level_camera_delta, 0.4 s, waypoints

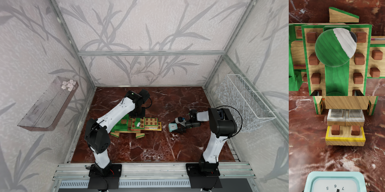R 215 854 398, -93 38 0, 0 0 100, 63. L -50 713 410, 0 99 15, 100 1 -4, 37. Camera 886, -1 77 64, 100 1 0

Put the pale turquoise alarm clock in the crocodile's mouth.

R501512501500500498459 L500500500500500500499
